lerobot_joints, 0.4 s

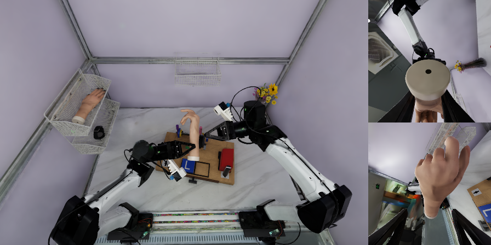R joints 22 76 74 -24 -72 34, 237 -35 375, -10 99 -13, 52 -6 -85, 80. L joints -30 65 34 48 53 103, 203 26 340, 8 -98 18, 47 -13 -87, 46. Camera -119 71 883, 63 -2 -77, -2 -100 1
{"right_j1.pos": 21.7, "right_j2.pos": 75.7, "right_j3.pos": 74.4, "right_j4.pos": -23.6, "right_j5.pos": -72.5, "right_j6.pos": 34.4, "right_grip.pos": 84, "left_j1.pos": -30.3, "left_j2.pos": 65.2, "left_j3.pos": 34.5, "left_j4.pos": 48.5, "left_j5.pos": 53.4, "left_j6.pos": 103.4, "left_grip.pos": 48}

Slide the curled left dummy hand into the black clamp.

{"right_j1.pos": 21.7, "right_j2.pos": 75.7, "right_j3.pos": 74.4, "right_j4.pos": -23.6, "right_j5.pos": -72.5, "right_j6.pos": 34.4, "right_grip.pos": 84, "left_j1.pos": -30.5, "left_j2.pos": 64.8, "left_j3.pos": 34.4, "left_j4.pos": 50.7, "left_j5.pos": 52.8, "left_j6.pos": 104.3, "left_grip.pos": 0}
